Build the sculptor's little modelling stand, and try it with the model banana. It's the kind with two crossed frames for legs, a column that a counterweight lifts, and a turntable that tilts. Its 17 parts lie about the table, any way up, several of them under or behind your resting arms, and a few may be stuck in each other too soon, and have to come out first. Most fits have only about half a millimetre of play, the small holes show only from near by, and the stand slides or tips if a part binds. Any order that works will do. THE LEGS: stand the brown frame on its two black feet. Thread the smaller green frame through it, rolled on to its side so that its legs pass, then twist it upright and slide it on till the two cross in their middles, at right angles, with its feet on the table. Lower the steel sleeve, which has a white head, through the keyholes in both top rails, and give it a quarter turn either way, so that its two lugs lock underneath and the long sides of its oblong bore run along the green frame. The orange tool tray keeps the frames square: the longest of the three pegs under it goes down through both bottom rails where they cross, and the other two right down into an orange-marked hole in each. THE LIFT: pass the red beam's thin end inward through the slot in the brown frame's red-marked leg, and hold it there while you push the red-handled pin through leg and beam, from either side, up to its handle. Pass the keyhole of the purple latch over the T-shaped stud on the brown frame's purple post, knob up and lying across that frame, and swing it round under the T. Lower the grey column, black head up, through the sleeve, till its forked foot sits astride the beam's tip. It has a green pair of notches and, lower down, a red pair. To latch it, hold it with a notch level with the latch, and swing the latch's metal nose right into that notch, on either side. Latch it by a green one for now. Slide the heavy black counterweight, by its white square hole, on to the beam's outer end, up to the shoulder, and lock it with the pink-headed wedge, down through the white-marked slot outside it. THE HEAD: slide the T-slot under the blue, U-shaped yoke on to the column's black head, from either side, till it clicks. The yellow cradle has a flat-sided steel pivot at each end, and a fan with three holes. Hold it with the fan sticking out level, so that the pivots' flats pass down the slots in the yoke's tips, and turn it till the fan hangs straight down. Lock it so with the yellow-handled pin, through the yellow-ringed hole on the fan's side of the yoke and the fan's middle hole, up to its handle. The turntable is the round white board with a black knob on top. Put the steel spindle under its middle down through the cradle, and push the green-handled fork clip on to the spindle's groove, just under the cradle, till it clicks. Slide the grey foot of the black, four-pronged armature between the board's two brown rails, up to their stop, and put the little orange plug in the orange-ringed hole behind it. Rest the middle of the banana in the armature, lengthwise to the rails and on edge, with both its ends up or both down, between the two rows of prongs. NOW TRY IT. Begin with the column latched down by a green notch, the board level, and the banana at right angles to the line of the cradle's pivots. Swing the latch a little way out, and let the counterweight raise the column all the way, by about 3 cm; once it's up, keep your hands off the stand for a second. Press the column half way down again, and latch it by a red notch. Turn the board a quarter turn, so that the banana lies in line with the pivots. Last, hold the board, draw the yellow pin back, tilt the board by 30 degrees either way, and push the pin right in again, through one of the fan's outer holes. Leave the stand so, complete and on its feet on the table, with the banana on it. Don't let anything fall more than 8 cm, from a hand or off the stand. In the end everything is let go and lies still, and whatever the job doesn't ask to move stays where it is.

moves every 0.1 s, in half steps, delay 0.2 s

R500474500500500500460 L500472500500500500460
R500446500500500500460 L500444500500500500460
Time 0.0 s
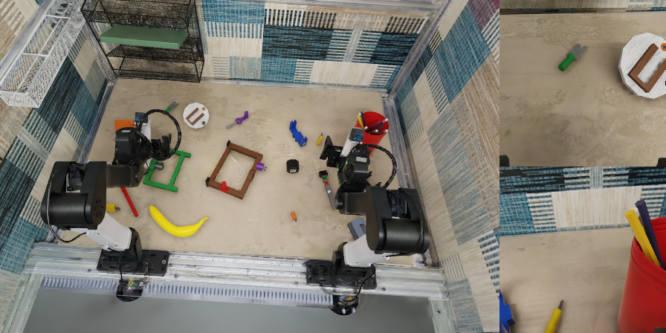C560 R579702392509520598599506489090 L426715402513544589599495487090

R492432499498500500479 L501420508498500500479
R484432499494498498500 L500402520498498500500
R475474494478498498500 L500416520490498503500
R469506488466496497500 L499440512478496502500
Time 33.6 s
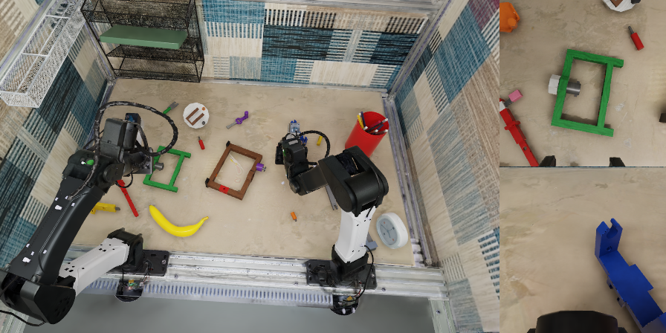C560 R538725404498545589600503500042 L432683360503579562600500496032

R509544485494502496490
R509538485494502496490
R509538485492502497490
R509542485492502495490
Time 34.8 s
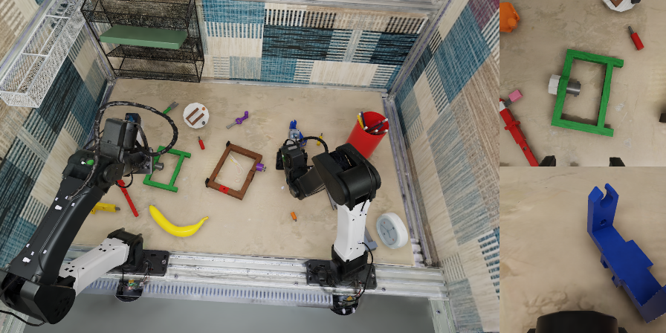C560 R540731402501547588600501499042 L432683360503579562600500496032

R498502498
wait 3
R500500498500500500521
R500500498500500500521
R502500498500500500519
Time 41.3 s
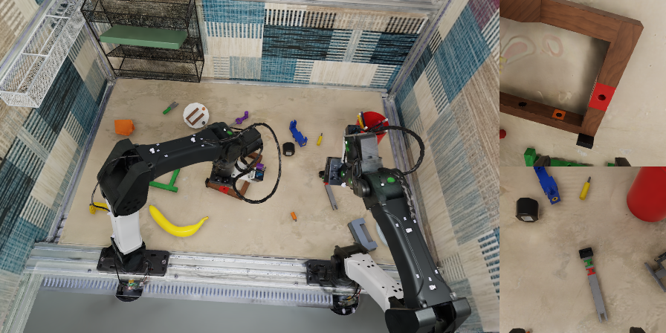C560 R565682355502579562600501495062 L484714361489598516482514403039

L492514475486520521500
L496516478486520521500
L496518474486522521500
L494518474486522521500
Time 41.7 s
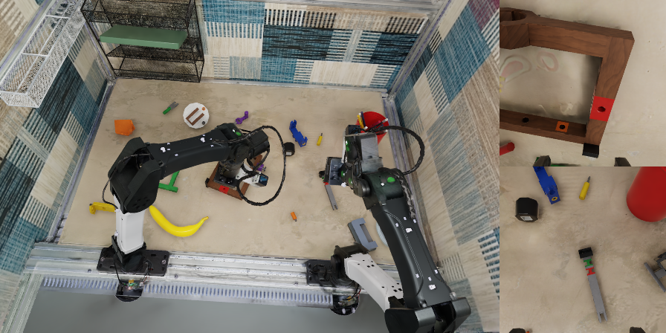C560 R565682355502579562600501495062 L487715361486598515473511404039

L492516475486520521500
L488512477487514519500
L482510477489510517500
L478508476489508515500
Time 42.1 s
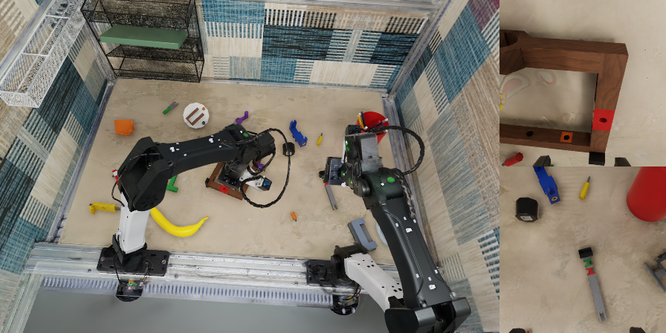C560 R565682355502579562600501495062 L490717361484598514465507407039

L480508476489506515500
L480508476491506513500
L480508476491506513500
L482508479491504513500
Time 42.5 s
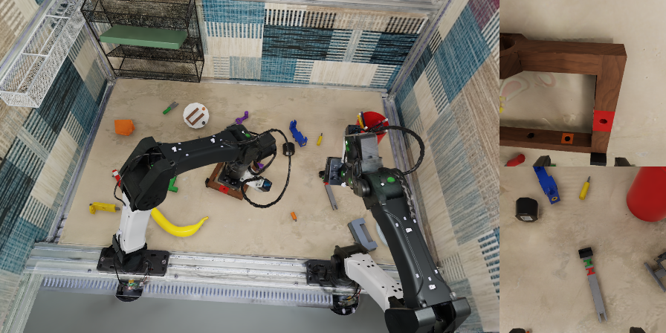C560 R565682355502579562600501495062 L490717361482598513463506407039

L485508485493502511500
L487506491494500506500
L494502496
hold
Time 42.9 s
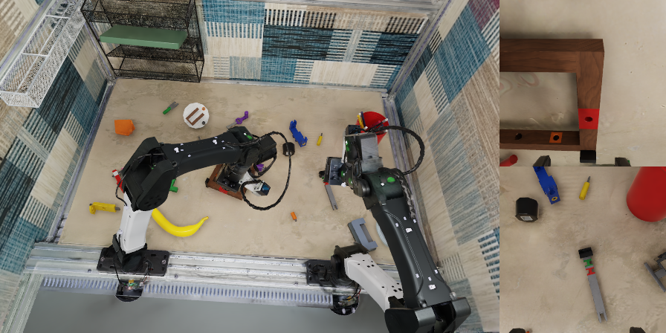C560 R565682355502579562600501495062 L488718358478597511461501408039

hold
L492524503
L487544507
L489546507
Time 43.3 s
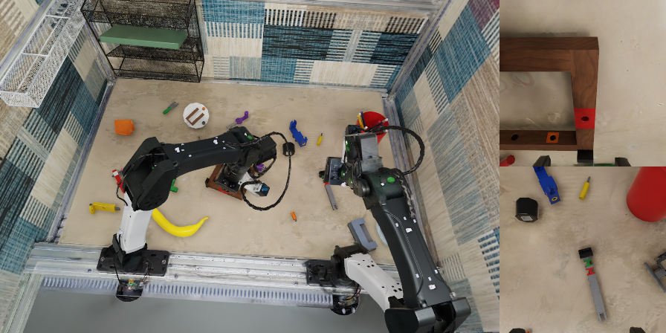C560 R565682355502579562600501495062 L487719358477597510461500408039

L497542514504498496500
L502538520506498494500
L501538516504498494500
L499536516
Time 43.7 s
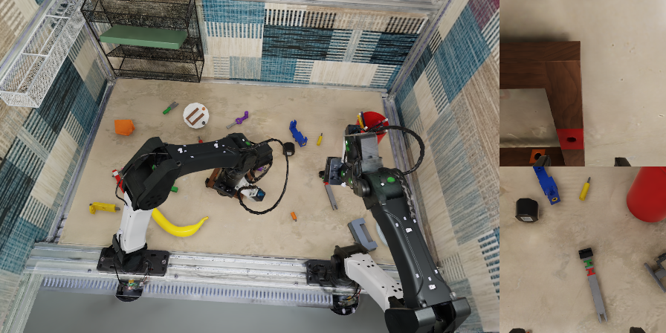C560 R565682355502578562600501495062 L484725357475597509460498408039

L501530514
L503526514
L501524512
L499526512
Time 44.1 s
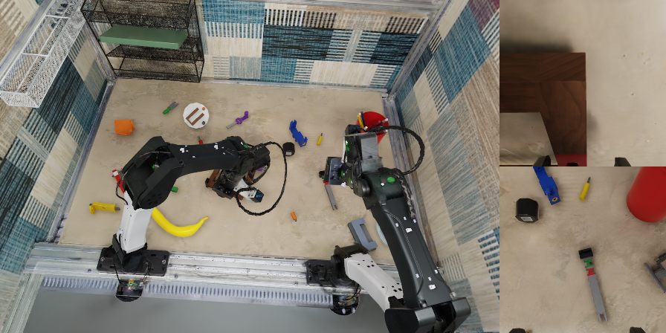C560 R565682355502578562600501495062 L484729358476597509460499408039

L497526510
L499524510
L501516510
L503512510
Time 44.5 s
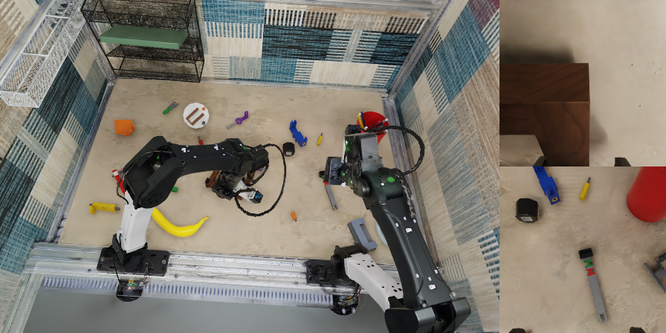C560 R565682355502578562600501495062 L483732358477597509460499408039

L501508508
L501508508
L499508508
L499508508
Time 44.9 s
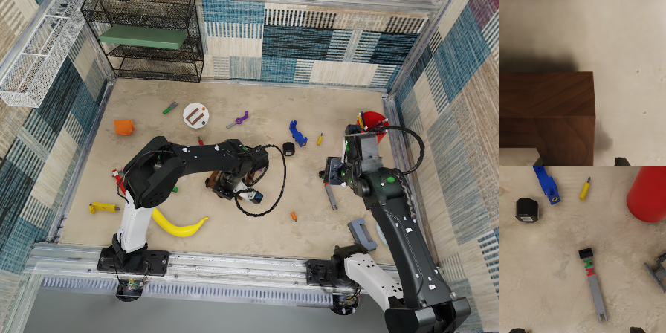C560 R565682355502578562600501495062 L483733358477597509460500408039

L498508506
L500504502
L500502500
hold
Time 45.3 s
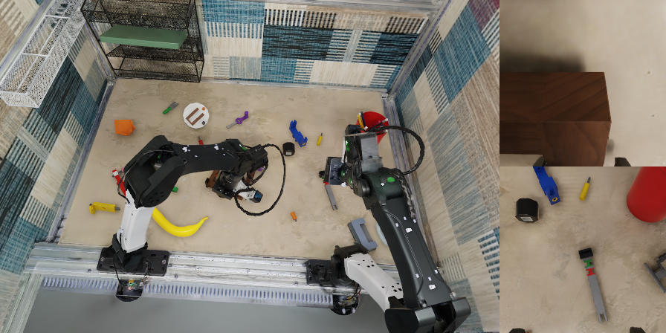C560 R565682355502578562600501495062 L483734359477597509461500408039

L500500500500500500461
L500498500500500500461
L500498500500500500483
L500498500500500500483
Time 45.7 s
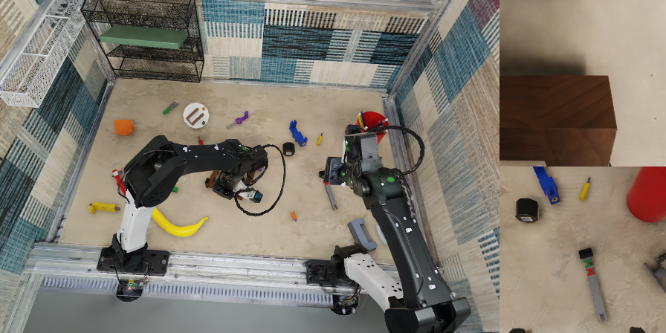C560 R565682355502578562600501495062 L483734359478597510461500408018

L500498500500500500483
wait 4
L500472500
L500446498
L515442509512492495490
L534442523525486488490
L551450540540478479490
L562452551550472472490
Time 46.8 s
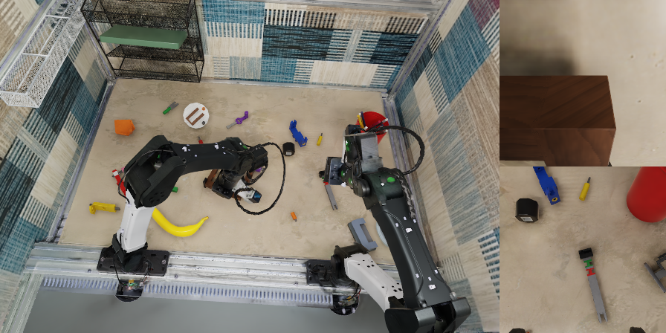C560 R565682355502578562600501495062 L482732358475596508462497408018

L569452559556468467490
L573450564559466463490
L573446564561464459490
L573442564561464457490
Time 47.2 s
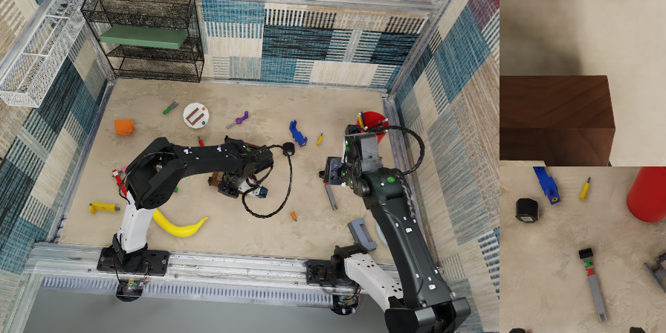C560 R565682355502578562600501495062 L487731361478596519472513405018

L571440563559464455490
L567438561558462453490
L565434559556462451490
L565430559556462449490
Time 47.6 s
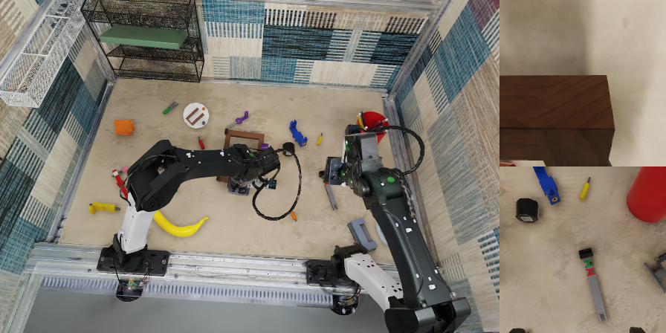C560 R565682355502578562600501495062 L494730366486592535488534407018

L565426557556462447490
L563424555556462445490
L560422553556460443490
L558418552554460444490
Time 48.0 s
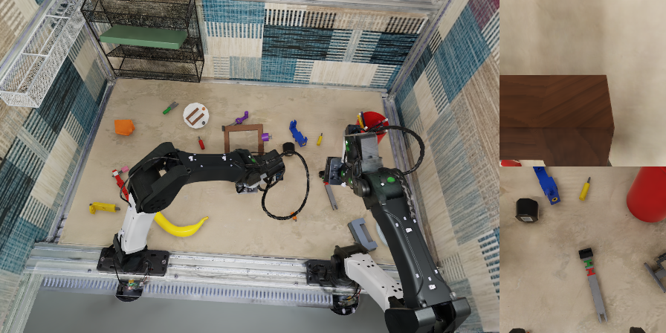C560 R565682355502578562600501495062 L501729371493587549508550414018

L558416550554460442490
L556416548553462440490
L550420544551462440490
L547420540549462440490
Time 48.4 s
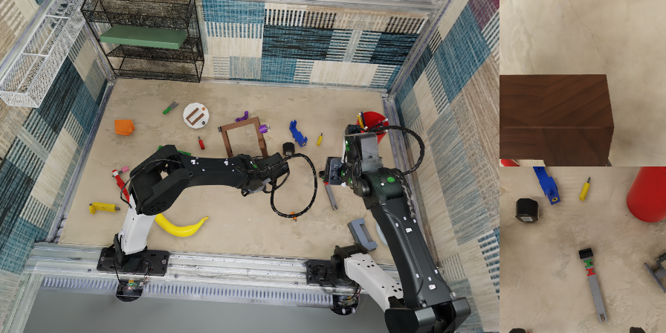C560 R565682355502578562600501495062 L507726374499578562530559425018

L545418541549462438490
L543418537547462436490
L539424533545462436490
L534426529543462436490
